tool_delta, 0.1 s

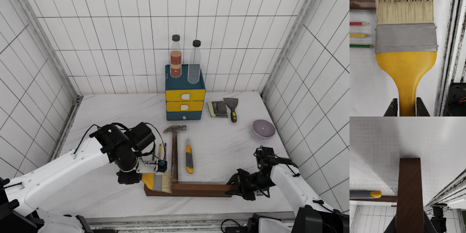R 206 741 250, -64 77 3, -2 2 -100, 22. L -133 639 260, 9 100 1, 2 1 -100, 20. Camera 805, 0 77 64, 100 0 0

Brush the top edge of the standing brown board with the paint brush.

R500504501498499503478 L457506494498492503480
